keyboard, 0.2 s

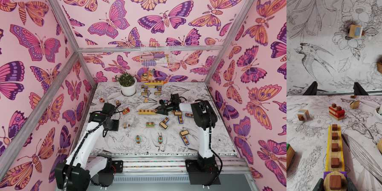R 98 864 518, -92 39 1, 2 2 100, 30. L -209 763 333, 5 97 25, 100 -3 -6, 48. Camera 908, -1 79 62, 100 2 0

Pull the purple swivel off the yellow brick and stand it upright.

R> a4 r28 s1 e4 x30
